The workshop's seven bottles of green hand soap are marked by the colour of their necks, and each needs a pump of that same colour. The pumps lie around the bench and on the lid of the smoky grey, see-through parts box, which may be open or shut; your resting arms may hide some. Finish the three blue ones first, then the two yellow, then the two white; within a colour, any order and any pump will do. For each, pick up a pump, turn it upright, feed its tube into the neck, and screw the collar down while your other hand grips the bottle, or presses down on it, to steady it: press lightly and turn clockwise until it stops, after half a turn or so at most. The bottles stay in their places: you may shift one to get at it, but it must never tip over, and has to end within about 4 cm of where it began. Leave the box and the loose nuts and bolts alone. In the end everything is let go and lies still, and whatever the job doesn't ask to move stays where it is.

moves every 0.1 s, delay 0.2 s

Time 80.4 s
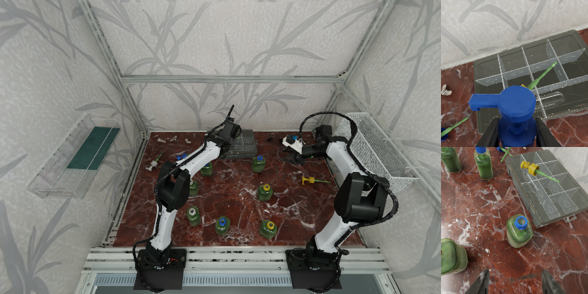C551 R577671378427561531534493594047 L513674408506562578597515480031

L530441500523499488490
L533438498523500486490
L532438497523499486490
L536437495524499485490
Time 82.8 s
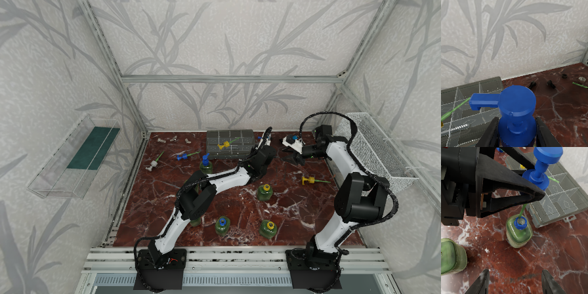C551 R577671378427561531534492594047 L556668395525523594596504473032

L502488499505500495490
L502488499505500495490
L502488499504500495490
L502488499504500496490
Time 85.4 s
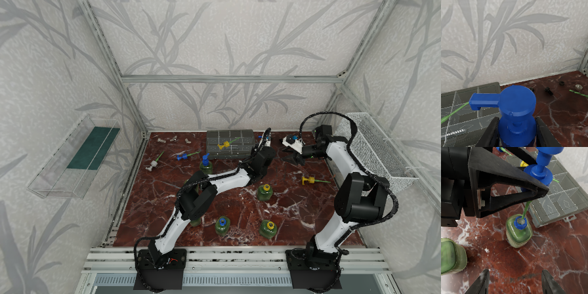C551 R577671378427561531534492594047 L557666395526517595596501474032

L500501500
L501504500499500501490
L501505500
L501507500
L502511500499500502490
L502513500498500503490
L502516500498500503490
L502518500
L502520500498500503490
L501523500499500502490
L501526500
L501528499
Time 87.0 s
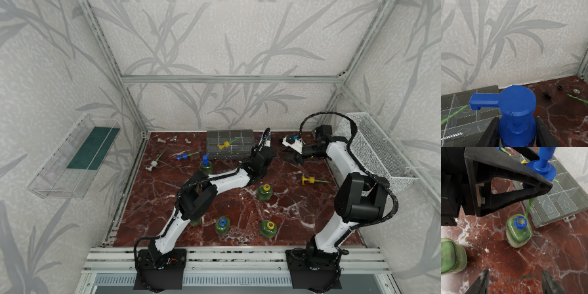C551 R577671378427561531534492594047 L557664395526514595596498474032

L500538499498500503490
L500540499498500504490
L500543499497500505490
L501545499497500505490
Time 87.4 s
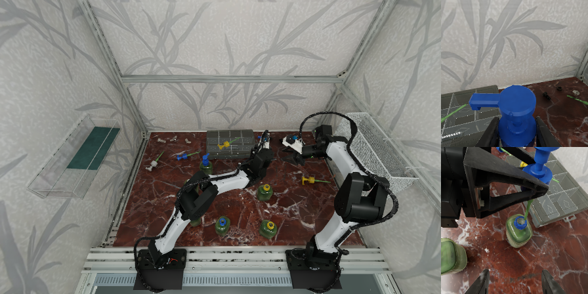C551 R577671378427561531534492594047 L557665394527512596596496474032

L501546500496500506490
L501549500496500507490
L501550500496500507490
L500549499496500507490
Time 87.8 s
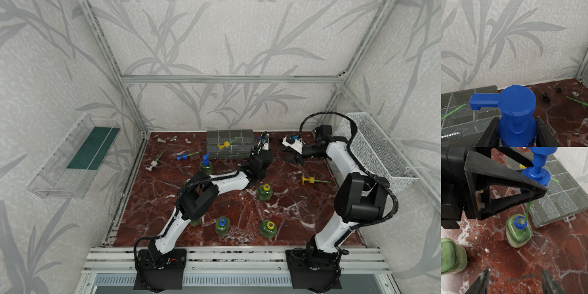C551 R577671378427561531534492594047 L557667395527511596596495474032

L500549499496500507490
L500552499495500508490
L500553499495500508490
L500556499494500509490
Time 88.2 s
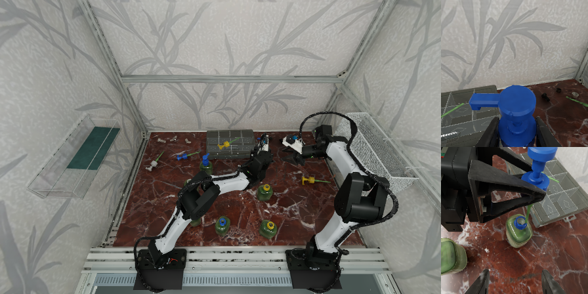C551 R577671378427561531534492594047 L557667395527509596596494474032

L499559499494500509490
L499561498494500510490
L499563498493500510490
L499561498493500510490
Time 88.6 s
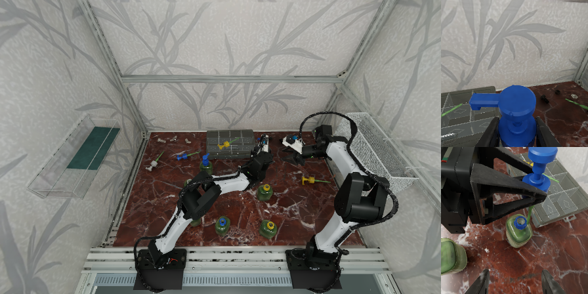C551 R577671378427561531534492594047 L557669395527508596596493473032

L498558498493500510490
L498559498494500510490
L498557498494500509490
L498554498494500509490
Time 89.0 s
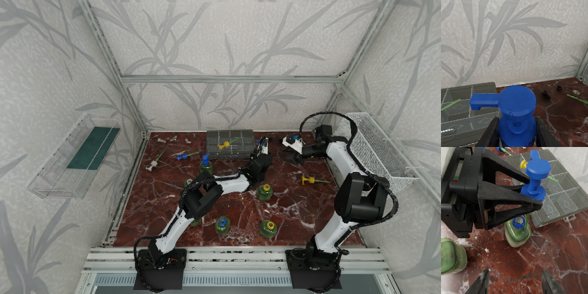C551 R577671378427561531534492594047 L557673395527509596596494474032

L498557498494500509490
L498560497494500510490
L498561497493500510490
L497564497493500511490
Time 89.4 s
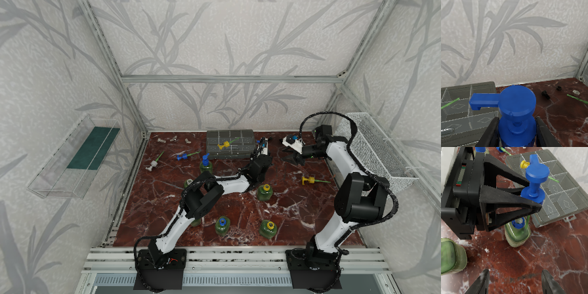C551 R577671378427561531534492594047 L558673395527507596596492473032

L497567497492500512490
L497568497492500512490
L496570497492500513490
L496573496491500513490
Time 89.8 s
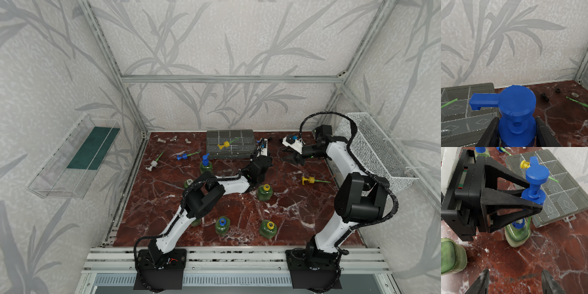C551 R577671378427561531534492594047 L558673395527505596596491473032

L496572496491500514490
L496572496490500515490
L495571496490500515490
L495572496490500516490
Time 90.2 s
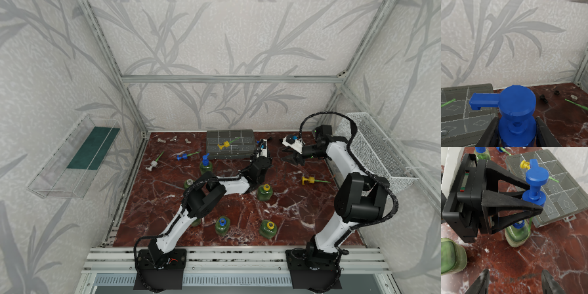C551 R577671378427561531534492594047 L558674396527503596596489473032

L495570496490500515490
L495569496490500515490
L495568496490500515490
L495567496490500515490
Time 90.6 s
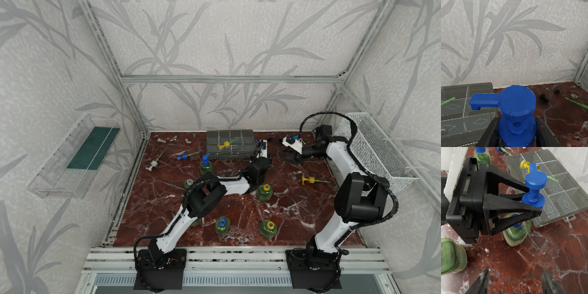C551 R577671378427561531534492594047 L558675396527504596596490473032

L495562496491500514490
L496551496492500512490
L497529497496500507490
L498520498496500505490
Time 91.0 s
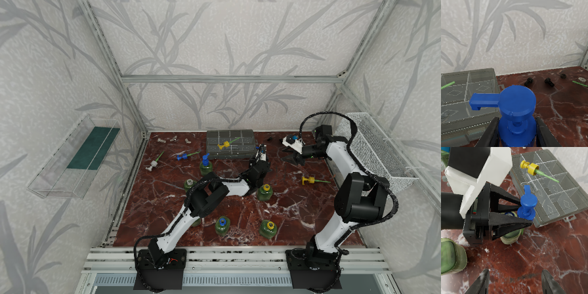C551 R577671378427561531534492594047 L557687395527511596596497474032

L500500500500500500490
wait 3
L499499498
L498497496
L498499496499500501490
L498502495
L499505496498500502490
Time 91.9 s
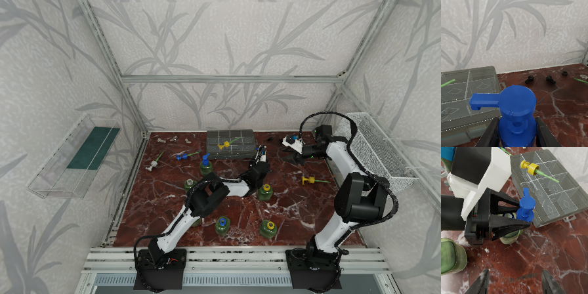C551 R577671378427561531534492594047 L557687395527511596596496474032

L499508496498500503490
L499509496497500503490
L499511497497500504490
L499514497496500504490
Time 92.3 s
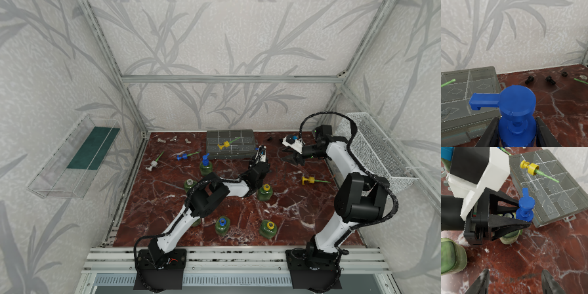C551 R577671378427561531534492594047 L557687395527511596596496474032

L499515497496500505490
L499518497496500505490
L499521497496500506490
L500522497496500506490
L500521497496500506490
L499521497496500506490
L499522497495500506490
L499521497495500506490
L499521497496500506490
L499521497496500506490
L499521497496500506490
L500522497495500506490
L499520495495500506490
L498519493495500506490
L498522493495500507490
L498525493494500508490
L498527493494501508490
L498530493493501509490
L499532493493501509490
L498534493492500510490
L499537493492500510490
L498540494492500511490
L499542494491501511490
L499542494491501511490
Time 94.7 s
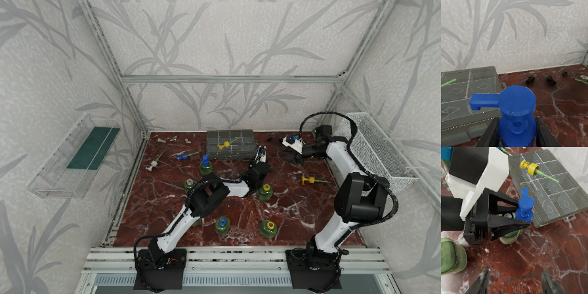C551 R577671378427561531534492594047 L557687395526511596597496474032

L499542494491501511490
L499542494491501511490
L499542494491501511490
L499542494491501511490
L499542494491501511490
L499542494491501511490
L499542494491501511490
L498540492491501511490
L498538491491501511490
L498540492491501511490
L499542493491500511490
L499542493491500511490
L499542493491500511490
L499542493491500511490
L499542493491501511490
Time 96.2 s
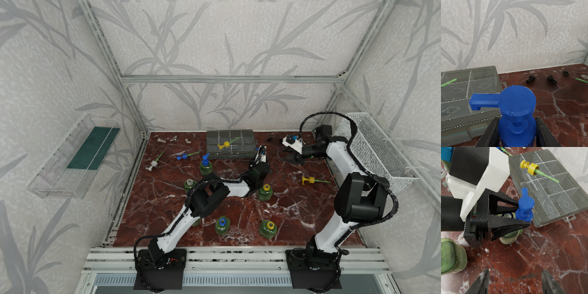C551 R577671378427561531534492594047 L557687395525511596597497475032

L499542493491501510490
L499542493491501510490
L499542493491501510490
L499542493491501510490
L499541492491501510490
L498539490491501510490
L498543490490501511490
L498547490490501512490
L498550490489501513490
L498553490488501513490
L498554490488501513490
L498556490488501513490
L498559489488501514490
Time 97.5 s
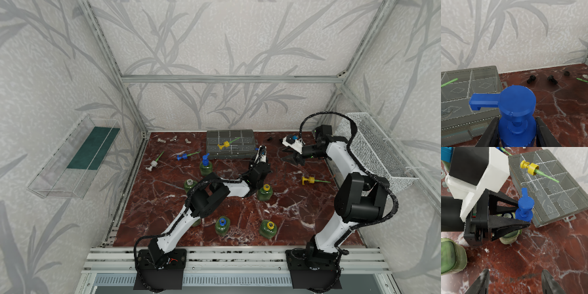C551 R577671378427561531534492594047 L557687395525511596597497476032

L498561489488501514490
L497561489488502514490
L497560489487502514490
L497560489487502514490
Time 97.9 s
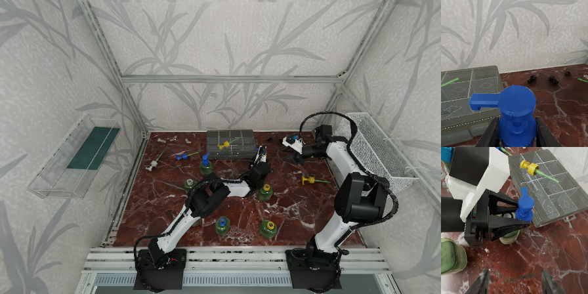C551 R577671378427561531534492594047 L557687395524511596597497476032

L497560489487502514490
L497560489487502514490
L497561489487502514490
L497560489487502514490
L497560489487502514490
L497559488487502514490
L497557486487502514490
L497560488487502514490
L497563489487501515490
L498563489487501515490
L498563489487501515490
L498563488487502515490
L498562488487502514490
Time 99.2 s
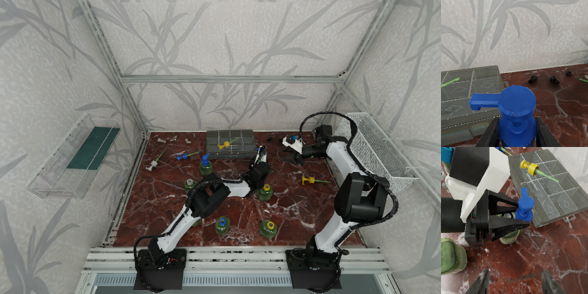C551 R577671378427561531534492594047 L557687395523511597597498477032

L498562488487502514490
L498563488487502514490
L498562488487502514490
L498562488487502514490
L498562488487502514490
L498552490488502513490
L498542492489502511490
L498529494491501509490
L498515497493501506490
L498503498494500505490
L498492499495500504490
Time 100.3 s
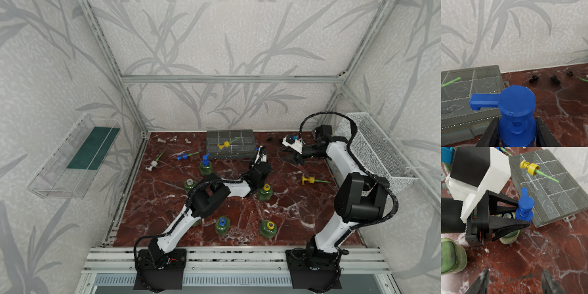C551 R577671378427561531534492594047 L557687395522512597598498478032

L498486499496500503490
L499478499497501502490
L499470500
L500461500
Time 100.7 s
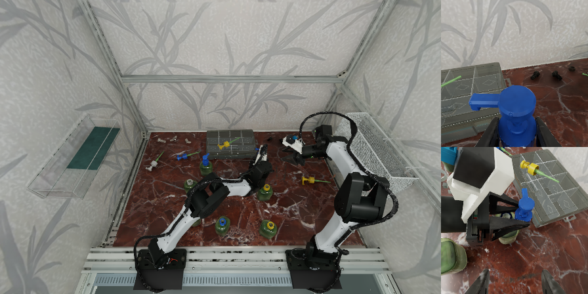C551 R577671378427561531534492594047 L556688394521517596598502478032

L501452501500500497490
L501442502502500495490
L501432502504500493490
L501422503505500490490
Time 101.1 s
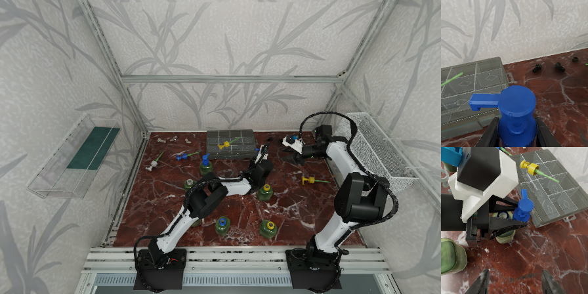C551 R577671378427561531534492594047 L556689394520524595597508477032

L502421503507500488490
L503425504508500487490
L502422504508500486490
L502429504508500487490
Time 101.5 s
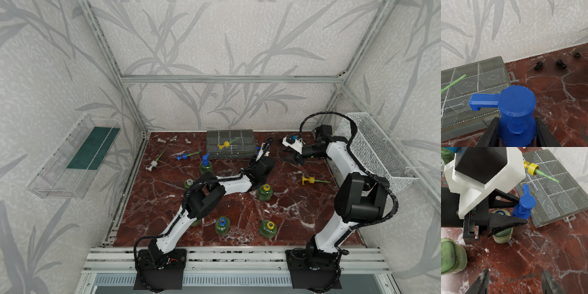C551 R577671378427561531534492594047 L555684394520526594597510477032

L502419504508500486490
L502421503509500486490
L501424503509500485490
L500429503509499485490
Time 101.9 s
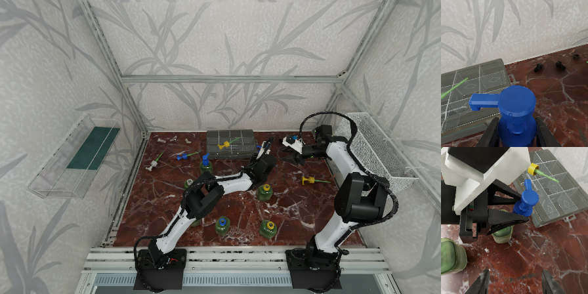C551 R577671378427561531534492594047 L556682394519528594597511477032

L500435503509499486490
L501437503509499486490
L501436503509499486490
L501439503508499487490
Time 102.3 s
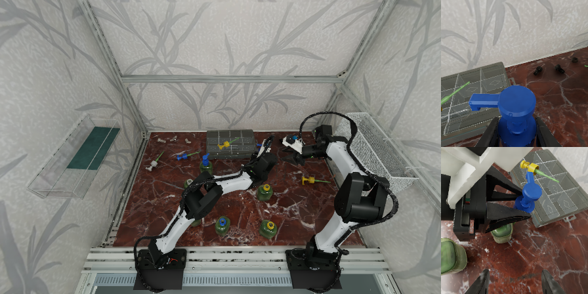C551 R577671378427561531534492594047 L556679394520527594597511477032

L499450502507500489490
L499470501505500493490
L500494501502500497490
L502511501
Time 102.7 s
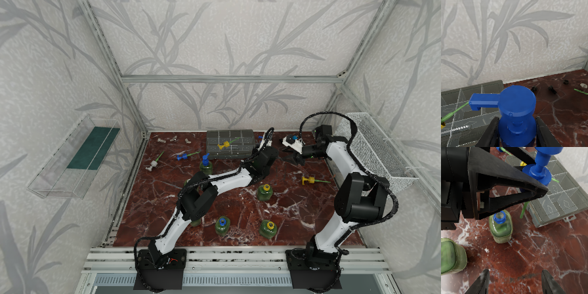C551 R577671378427561531534492594047 L557663394522518596597501477032

L501516501498500503490
L501516501498500503490
L501516501498500503490
L501515501498500503490
L501515500498500503490
L501514500498500503490
L500511500
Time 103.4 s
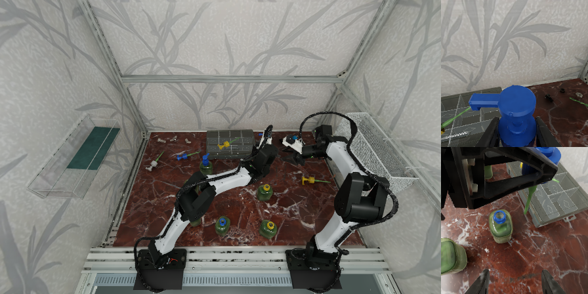C551 R577671378427561531534492594047 L557661394522515596597499477032

L500507500
L499504500
L499504500
L499503500
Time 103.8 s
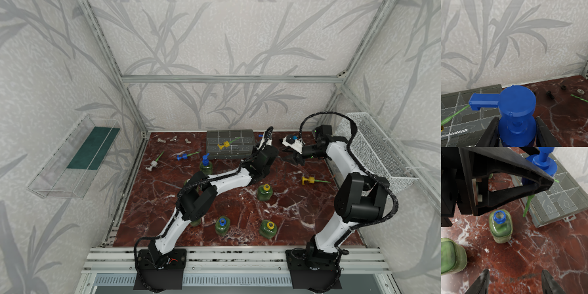C551 R577671378427561531534492594047 L557663394522517596597500477032

L500503499
L500502499
hold
hold
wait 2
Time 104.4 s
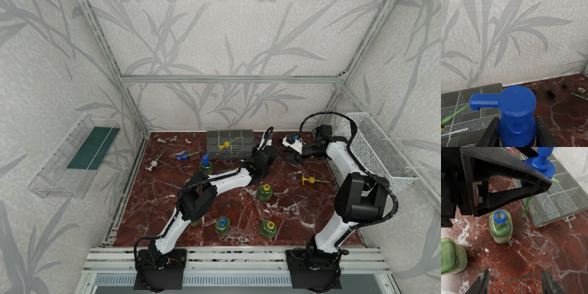C551 R577671378427561531534492594047 L557663394522517596597501477032

hold
L501493497503505498490
L501486493505510497490
L499483486505514496490
L495468482507516493490
L492452482508515490490
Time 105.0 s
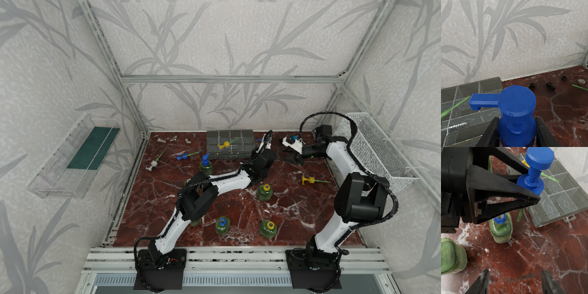C551 R577671378427561531534492594047 L557673392527522594596505471032

L493447483508513489490
L496453486507511490490
L499461490507508492490
L498467493506505493490
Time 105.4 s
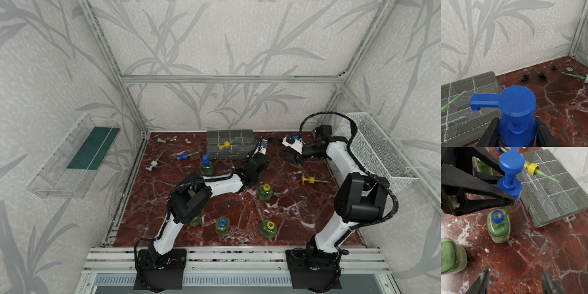C551 R577671378427561531534492594047 L553671387537521591592503462032

L498469494505504494490
L496470494505503495490
L495470494504502495490
L494470495504502495490
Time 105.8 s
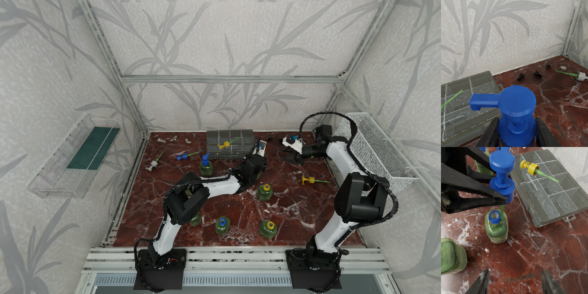C551 R577671378427561531534492594047 L553672385541521589591502458032

L495470496505502495490
L496469497505501495490
L498468498505501494490
L499466499505501494490
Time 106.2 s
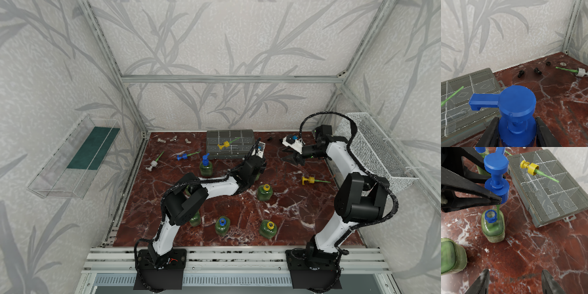C551 R577671378427561531534492594047 L551673384541523588590503457032

L498466499505501494490
L499466499505501494490
L499469499505501495490
L499478500504501496490
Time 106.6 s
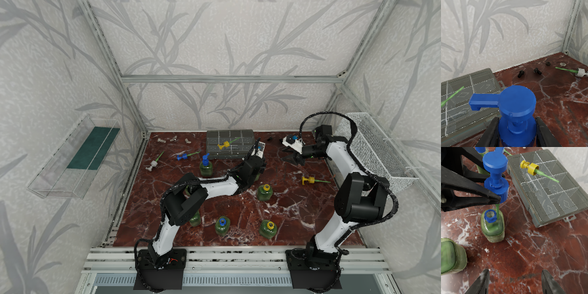C551 R577671378427561531534492594047 L551670384542521589590502457032

L500490501502501498490
hold
L501503500
L501503500
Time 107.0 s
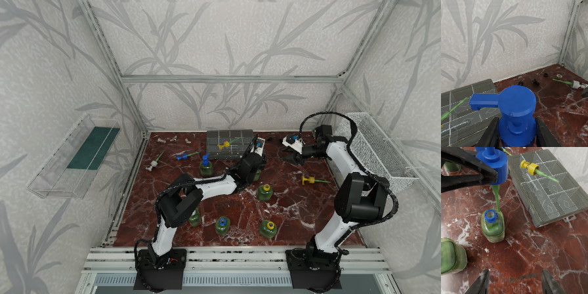C551 R577671378427561531534492594047 L551664384543516589590500457032

L501503500
L501503500
L501503500
L501502500
L501503500
L501502500
L501502500
L501502500
L501502500
L501502500
L501502500
L501502500
L501502500
L500502500
R497499494493503497500 L503493498500504501490
R495499487487506493500 L505483495501508502490
R489495482483508490500 L503472490502514500490
R484490479482508488500 L497461487504516497490
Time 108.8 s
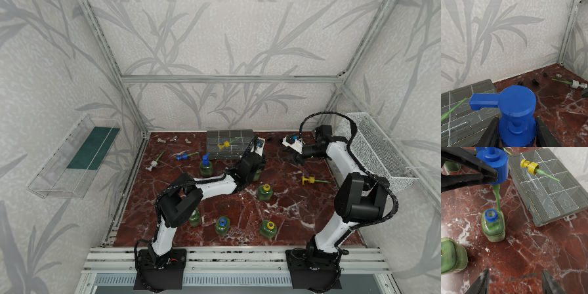C551 R577671378428563530535494594047 L551664383544517588589501455032

R488488482487507490500 L494458489504513495490
R490485485490506491500 L492476490503508496490
R492486487492505493500 L495498492502505498490
R491486489493504493500 L495515493500503500490
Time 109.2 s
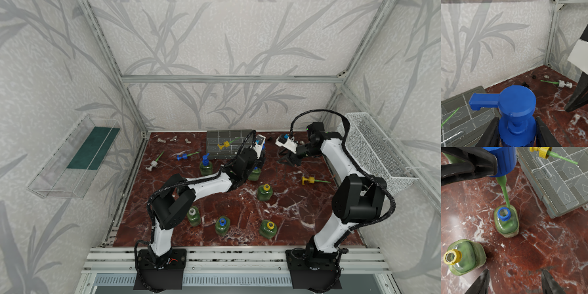C551 R571671373436574522539506592047 L551655381555513582583500444032

R491488490495503494500 L495513495
R492489492498502496500 L496505498
R495489495500501497500 L497502499501500499490
R495487497 L497504500
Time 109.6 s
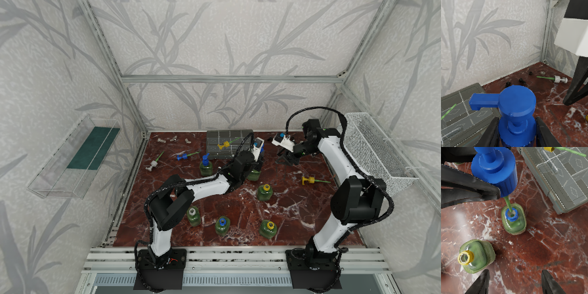C551 R568668371440578519541509591047 L551661379557516581582500442032

R494485498503500499500 L496508500
R493485499504499499500 L496510499500500501490
R493485499504499499500 L496513499
R495485499504499499500 L497510500
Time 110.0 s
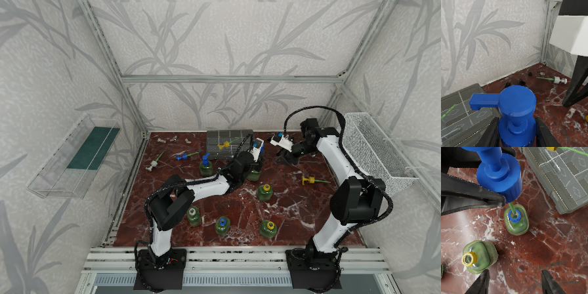C551 R567668371441579518540510591047 L550661379557515581581500442032

R497487499503500499500 L497508500
R498489498 L498506501
R498490498 L498506501
R499490498 L498506501
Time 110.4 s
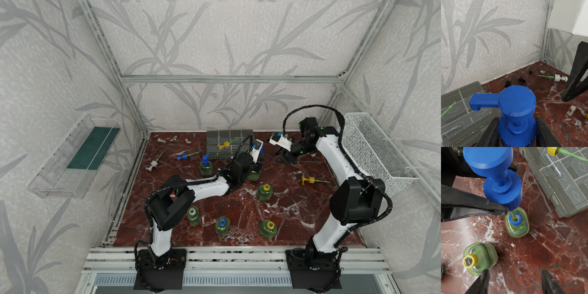C551 R566667371440578518539508592047 L550663379557515580581500442032

R499490498 L498506501
R499491499 L498506501
R499492499 L499505501
R500496499 L500504500
